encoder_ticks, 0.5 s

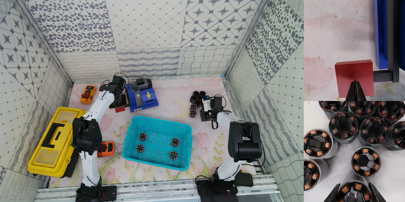R joints -5 100 55 -13 -4 -10, 406 -333 35, 50 2 -87, 8 -100 2, 42. L joints -16 121 109 -61 -9 -22, 466 199 114, 29 6 -95, 14 -99 -2, 2. Camera -108 22 995, 56 -2 -83, -6 -100 -1
1990,3188,2671,1896,2000,1937,42,1863,3426,3285,1359,1949,1794,2

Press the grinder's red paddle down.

1990,3205,2677,1883,1992,1941,31,1863,3426,3285,1359,1949,1794,2
